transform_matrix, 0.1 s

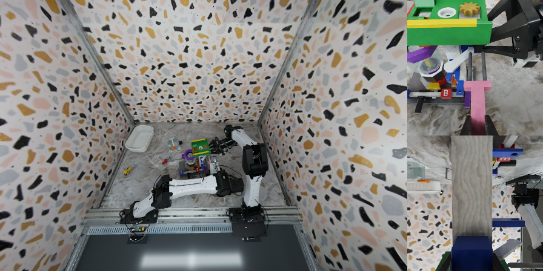R 336 -90 176, -19 90 -40, -98 -20 2, 36. L 203 -107 189, 83 15 -53, 20 -98 3, 14. Camera -138 -48 898, 64 -2 -77, -1 -100 1
right matrix: 0.065 -0.979 -0.193 0.336 -0.393 -0.203 0.897 -0.090 -0.917 0.018 -0.398 0.176; gripper: 0.036
left matrix: 0.516 0.197 0.834 0.203 0.131 -0.980 0.151 -0.107 0.847 0.031 -0.531 0.189; gripper: 0.014

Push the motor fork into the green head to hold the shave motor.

right matrix: 0.078 -0.980 -0.183 0.335 -0.376 -0.199 0.905 -0.089 -0.924 -0.002 -0.384 0.184; gripper: 0.000
left matrix: 0.494 0.196 0.847 0.206 0.117 -0.980 0.159 -0.097 0.862 0.020 -0.507 0.205; gripper: 0.000
